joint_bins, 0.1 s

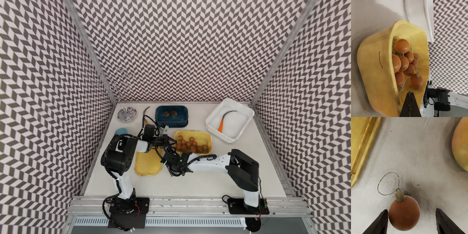R joints 68 113 76 -35 15 36, 199 71 28, 33 16 -93, 50 -87 3, 57. L joints -13 107 43 24 61 -41, 336 74 77, 16 -94 -31, -18 -34 92, 0. Camera -111 64 882, 63 1 -78, 1 -100 0

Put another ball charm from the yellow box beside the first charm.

121 122 138 109 120 134 155 128 128 128 129 128 127 0
